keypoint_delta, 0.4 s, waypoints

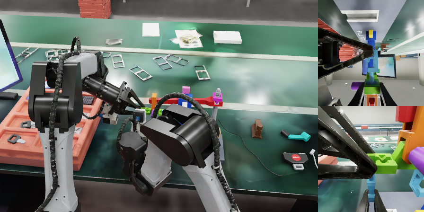R -50 627 647, 11 6 99, 99 0 -11, 10. L -57 570 658, 85 51 -10, 12 0 99, 24. Camera 730, 0 64 76, 100 0 0

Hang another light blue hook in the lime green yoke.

R500490500509498499490498501 L500500500497500476503500524
